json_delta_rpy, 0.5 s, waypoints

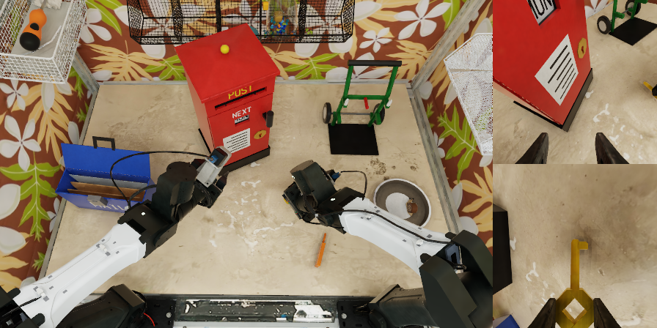R 295 -100 54, 41 29 -86, -64 -58 -50, 33. L 321 94 180, 75 -43 -50, -59 -77 -22, 45. Camera -5 10 855, 45 2 -89, 1 -100 -2

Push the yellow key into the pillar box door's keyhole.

{"right": {"position": {"x": 28.9, "y": 33.7, "z": 52.4}, "rotation": {"roll": 31.3, "pitch": -18.1, "yaw": 11.7}, "grip": 0.29}, "left": {"position": {"x": 0.0, "y": 0.0, "z": -0.1}, "rotation": {"roll": 0.0, "pitch": -0.1, "yaw": 0.0}}}
